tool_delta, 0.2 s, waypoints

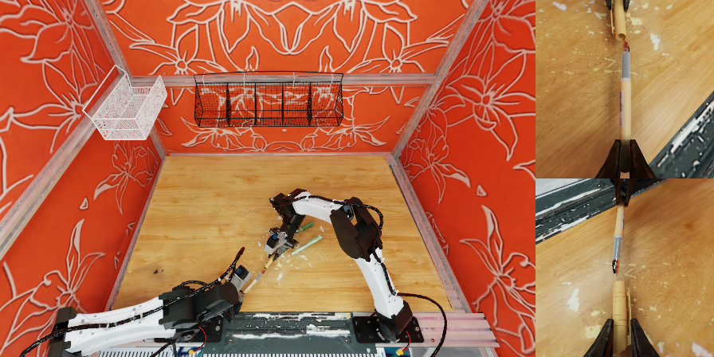R 11 848 349, -49 62 -62, -79 -1 62, 16. L -93 838 219, 48 78 39, 74 -12 -67, 9. Camera 877, -1 77 64, 100 1 0

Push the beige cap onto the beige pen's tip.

R500500501500500500484 L503496500502500498491
